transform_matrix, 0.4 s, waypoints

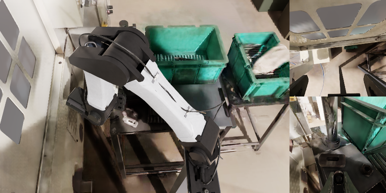R 241 -482 87, -29 -88 -38, -95 31 0, 17. L 272 232 471, 49 -1 -87, -1 -100 0, 92. Camera 157 5 776, -1 -54 -84, -100 0 1
right matrix: -0.117 -0.951 -0.286 0.241 -0.365 0.309 -0.878 -0.482 0.924 0.002 -0.383 0.087; gripper: 0.017
left matrix: 0.874 -0.012 0.486 0.272 -0.009 -1.000 -0.010 0.232 0.486 0.005 -0.874 0.471; gripper: 0.092

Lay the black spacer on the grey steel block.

right matrix: -0.123 -0.946 -0.301 0.239 -0.363 0.325 -0.873 -0.486 0.924 0.002 -0.383 0.081; gripper: 0.004
left matrix: 0.873 -0.012 0.487 0.272 -0.009 -1.000 -0.010 0.232 0.487 0.004 -0.873 0.471
